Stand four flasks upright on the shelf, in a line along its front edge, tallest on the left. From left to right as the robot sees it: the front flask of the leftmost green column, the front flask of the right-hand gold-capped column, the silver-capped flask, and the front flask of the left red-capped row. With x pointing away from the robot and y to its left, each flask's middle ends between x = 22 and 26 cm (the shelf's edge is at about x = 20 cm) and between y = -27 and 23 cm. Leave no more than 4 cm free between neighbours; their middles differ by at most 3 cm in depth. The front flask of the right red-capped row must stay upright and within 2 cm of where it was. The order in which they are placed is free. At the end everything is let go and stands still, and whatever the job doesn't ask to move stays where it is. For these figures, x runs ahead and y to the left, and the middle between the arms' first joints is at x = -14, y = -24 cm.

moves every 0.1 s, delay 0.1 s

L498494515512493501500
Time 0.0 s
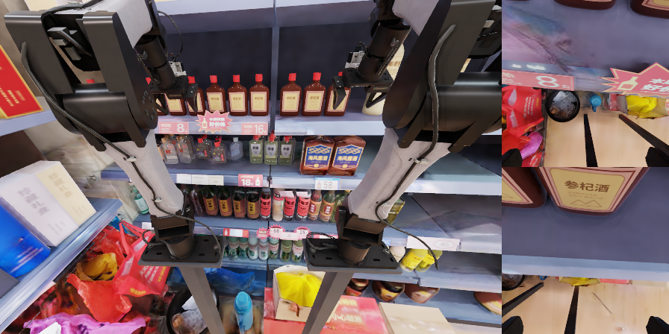C532 R573530383503588548600498496092 L444531388502589546600498498092

L497488531524487502500
L510501522531485501492
L523509510535485501492
L538517499537490499489
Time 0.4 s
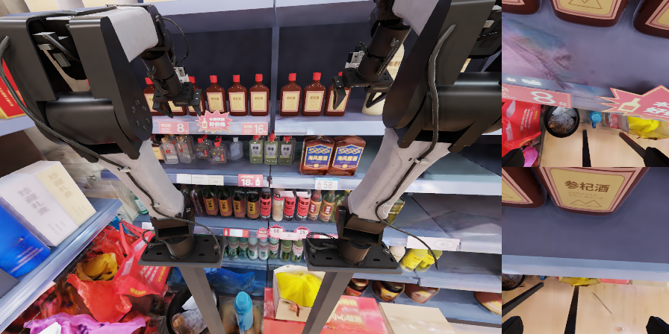C532 R573530383503588548600498496092 L447537391498582557600499504087

L545516500539493496493
L553514508541498491493
L559512513542501487500
L557524511535504488500
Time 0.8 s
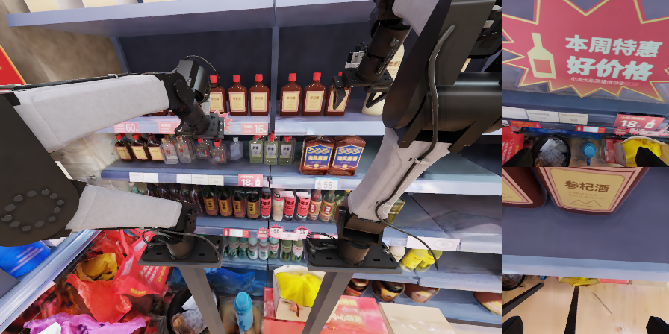C532 R573530383503588548600498496092 L467553385504564577600499496076

L553536507528506489500
L539525509524504489500
L531509514524502487500
L527493518523500486500
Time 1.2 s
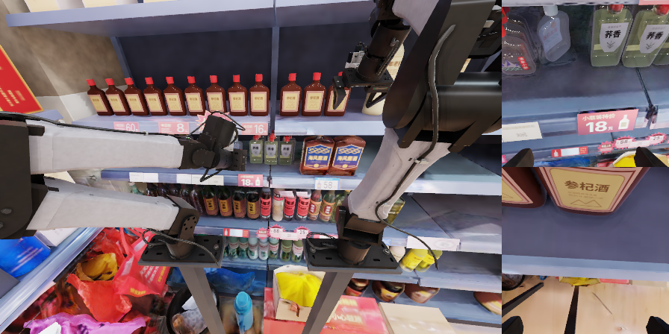C532 R573530383504588548600498496092 L483573383517552584598499481075

L526489517522501486500
L523492515519502489500
L519496514517502492500
L515493517516502493500
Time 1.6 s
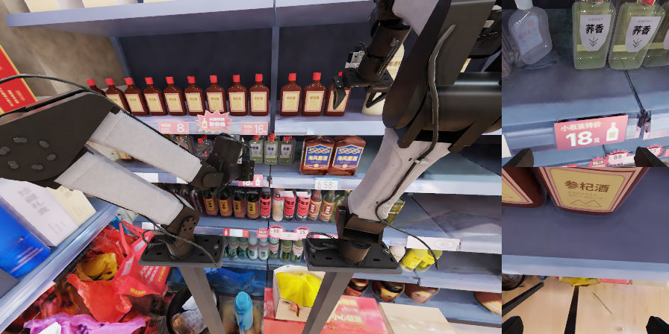C532 R573530383504588548600498496092 L490584386523542588597497477075

L514488520516501493500
L514486522515502493500
L514489522513503494500
L512491529512502496500
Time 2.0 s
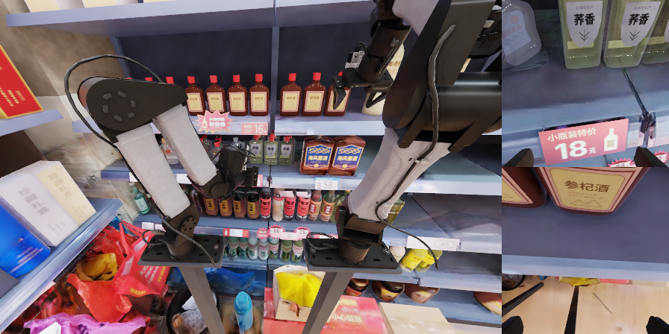C532 R573530383504588548600498496092 L494590390524538589597499474075

L512491536512502496500
L513489543512501495500
L514486546512500494500
L512488541511500495500
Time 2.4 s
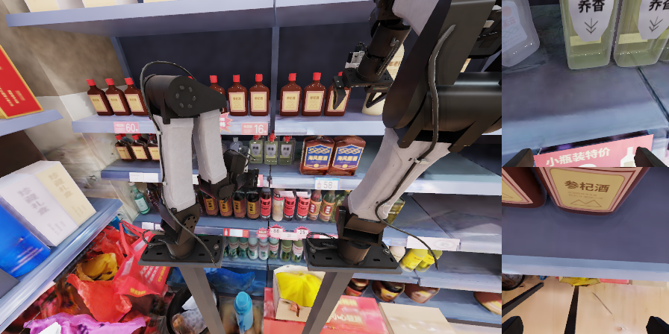C532 R573530383504588548600498496092 L494596398523537590597502475075

L509491536509499496500
L506491524507500497500
L505488515507500497500
L505486509506501498500
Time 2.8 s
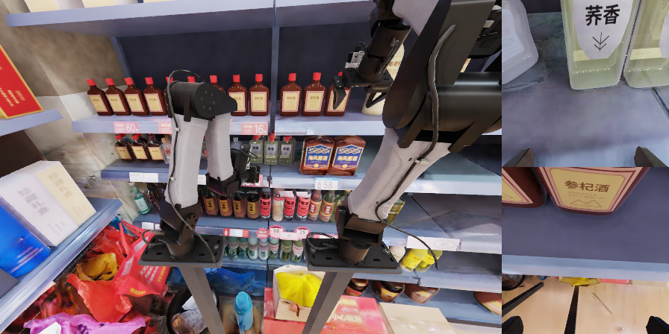C532 R573530383504588548600498496092 L495598407522534591597501476075

L505487508506501498500
L505488507505501498500
L505488508505500498500
L504488508505500498500
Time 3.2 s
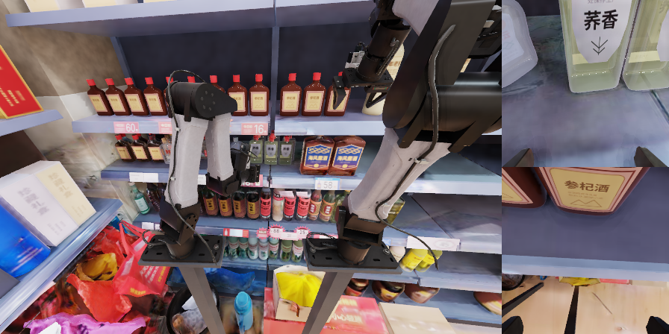C532 R573530383504588548600498496092 L495597407522533592597501476075

L504488508505500498500
L504488507505500498500
L504488507505500498500
L504488507505500498500
L504488507505500498500
L504488507505500498500
L504489507505500498500
L502492505504500498500
L501496503
hold
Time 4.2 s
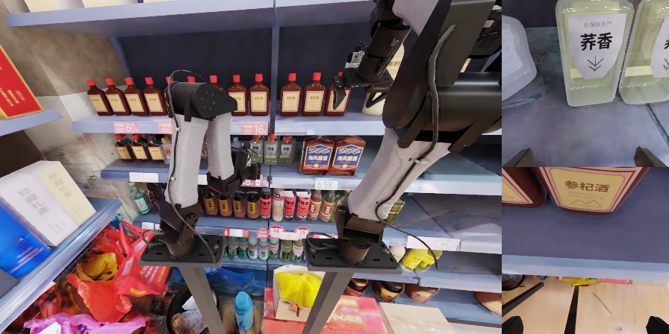C532 R573530383504588548600498496092 L496595409523529593597500475075

hold
hold
hold
hold
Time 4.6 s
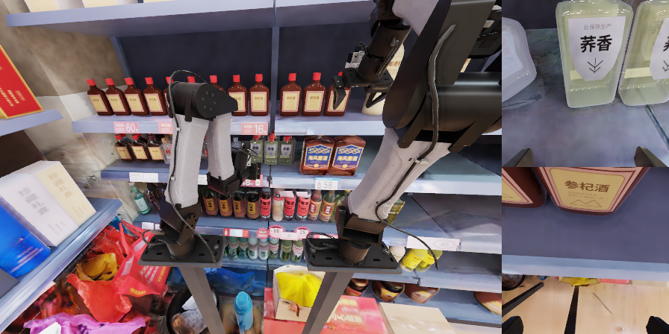C532 R573530383504588548600498496092 L496594409523528593597500475075

hold
hold
L503502508500501501500
L506504515
L509506524
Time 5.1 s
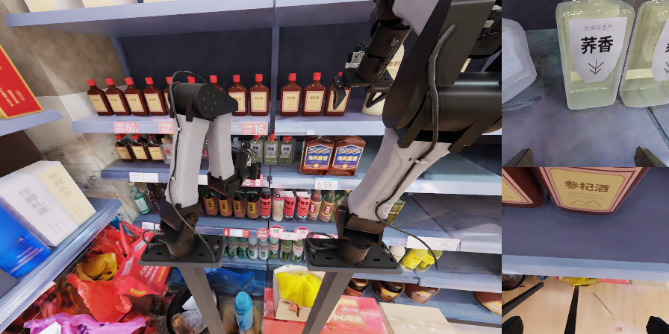C532 R573530383504588548600498496092 L497594411523527593597501476075

L510508526
L509510526499502501500
L508513524497501502500
L506514517496501503500
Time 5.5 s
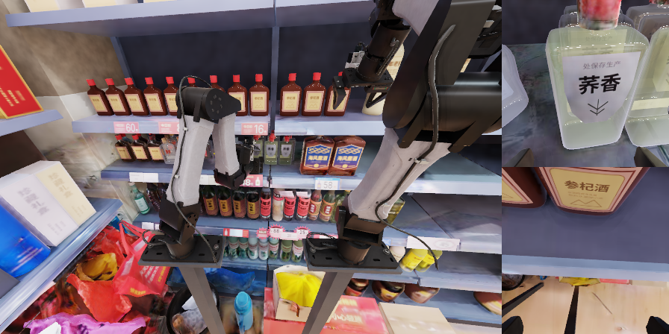C532 R573530383504588548600498496092 L499593421523523595597500476075

L505512512496501503500
L504512509495502503500
L503514509495501503500
L503514509495501503500
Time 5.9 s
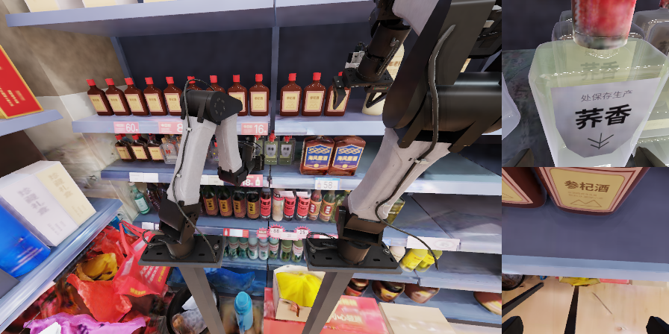C532 R573530383504588548600498496092 L501593427523522595597500476075

L504514509495501503500
L504511509495501502500
L503508510496501502500
L502509506496501502500
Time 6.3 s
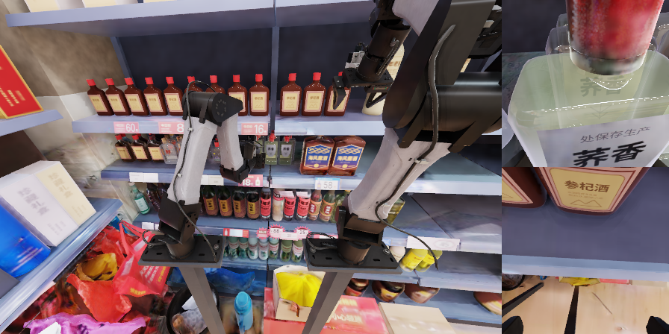C532 R573530383504588548600498496092 L502594430523522595597500476075

L501512502496501502500
L501514498495501502500
L501513497495501502500
L501511498496501502500
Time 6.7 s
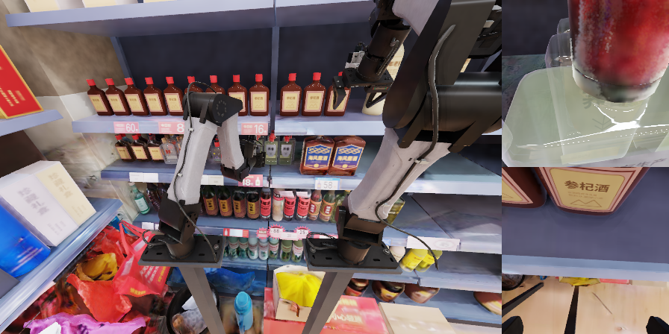C532 R573530383504588548600498496092 L502593432523521595597500476075

L501510498496501502500
L501510498496501502500
L501510498496501502500
L501510498496501502500
L501510498496501502500
L501509498496501502500
L500507498497500501500
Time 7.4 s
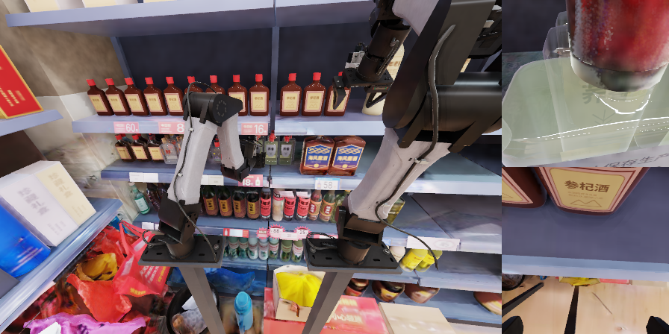C532 R573530383504588548600498496092 L502595432523523594597500476075

L500504499
hold
hold
hold
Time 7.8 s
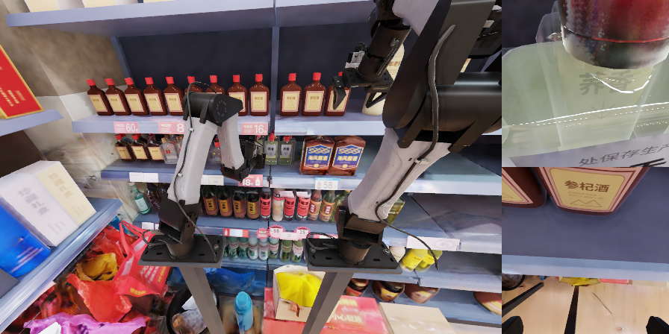C532 R573530383504588548600498496092 L502596432523525594597501476075

hold
L501500499500500500493
L501500500500500500493
L500500500500500500486
L500500500500500500486
L500500499500500500486
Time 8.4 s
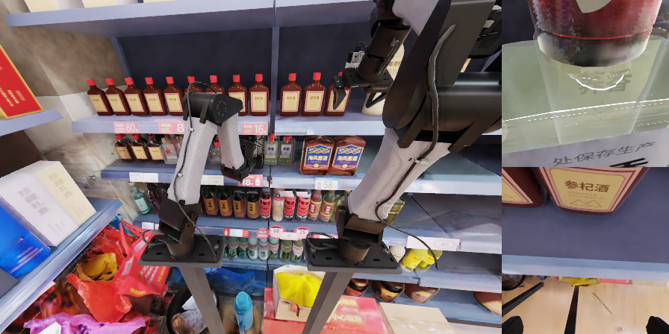C532 R573530383504588548600498496092 L502596432524525594597501475062

L500500499500500500486
L500500500500500500486
L500500499500500500493
L500500499500500500493
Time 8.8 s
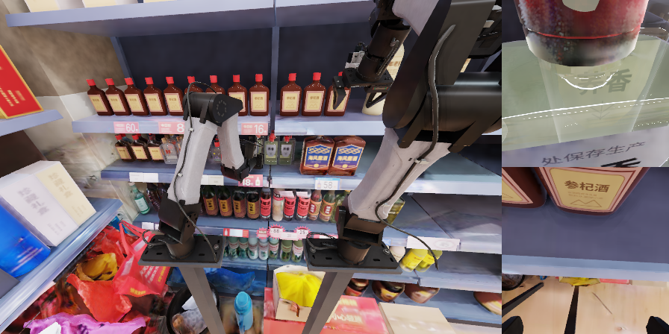C532 R573530383504588548600498496092 L502596432524525594597501475058

L500500499500500500493
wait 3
R500495513511506499500 L498487498504499498490
R501490526522511498500 L497475497507498497490
R485503518528513498490 L493469486508498496490
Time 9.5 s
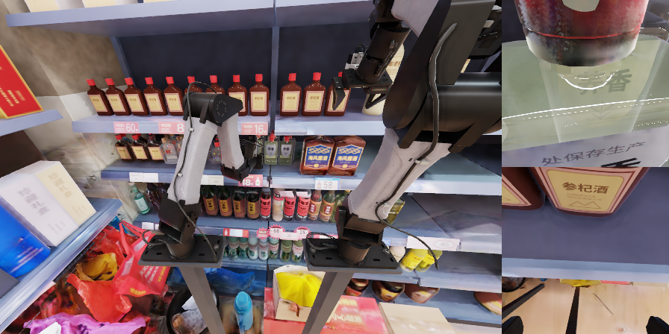C532 R573530383504587548600499495092 L502596432524525594597501475058

R470510506532513497490 L489463475510497496490
R455517497535510499487 L492461462510501495490
R450515499539509502492 L500458457512506494490
R441511509541506507491 L495461460512510494490
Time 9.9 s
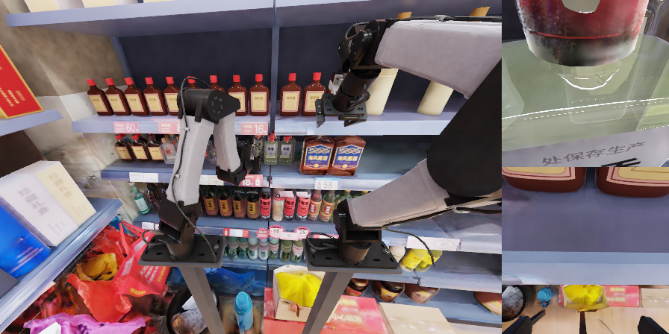C532 R558545381506575566600498492078 L499596423524528593597502475058

R433508517542503512494 L485464465511513494490
R428512520537500514495 L464469480510511495490
R427517520533499515500 L445474493508508496490
R437517520527501514500 L435472502509505496490
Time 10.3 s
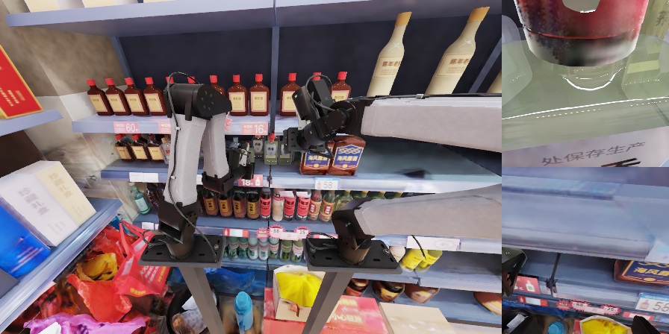C532 R533561379493555583600503506070 L491596412532530590594500466058

R444518521523503512500 L436471502509506497490
R453514521521505511500 L439476499508507497490
R456510519520504510500 L442482498507508497490
R462510518517505508500 L442482498507508498490
